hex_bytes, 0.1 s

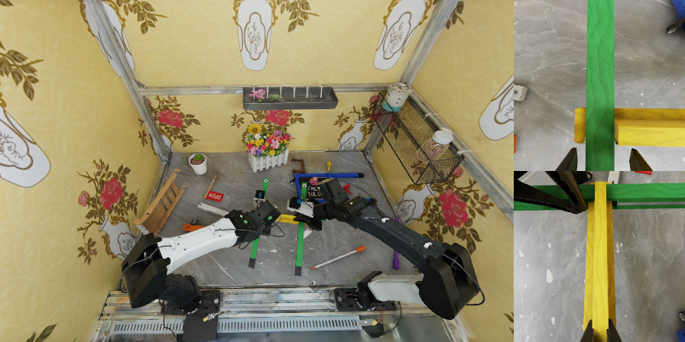R 139 724 385, -66 72 20, 18 -10 98, 10. L 0 738 385, 13 79 59, 98 -2 -18, 41. Camera 889, -1 76 65, 100 1 0

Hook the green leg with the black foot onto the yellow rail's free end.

8007FB7FF800800800FFF7FA7FF7848008008008F9
